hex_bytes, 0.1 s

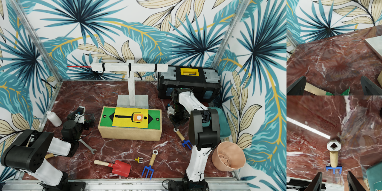R 227 821 423, 13 97 -22, 87 -1 50, 44. L -333 788 484, 3 23 97, 97 21 -8, 95. Camera 896, 1 78 62, 100 -2 0

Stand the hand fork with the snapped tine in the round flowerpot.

8018018137F7811803888800800800800800800000
